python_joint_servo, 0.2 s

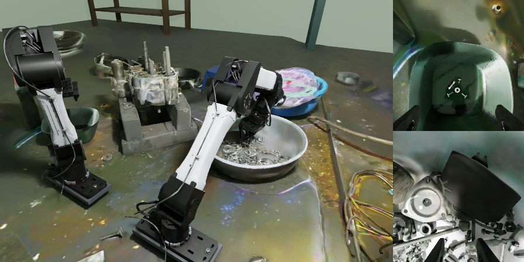R joints -4 138 116 -68 -19 -85, 473 -170 61, 4 33 -94, 99 -16 -1, 38. L joints 61 72 53 -37 5 5, 172 466 176, 34 44 -83, 80 -59 1, 88. Camera -295 -432 565, 73 45 -52, 53 -85 0
right.servo_j([-0.074, 2.400, 2.029, -1.178, -0.332, -1.488])
right.gripper.move(0.038)
left.servo_j([1.059, 1.258, 0.920, -0.647, 0.081, 0.089])
left.gripper.move(0.088)

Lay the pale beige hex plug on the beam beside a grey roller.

right.servo_j([-0.073, 2.443, 2.071, -1.182, -0.340, -1.496])
right.gripper.move(0.036)
left.gripper.move(0.087)
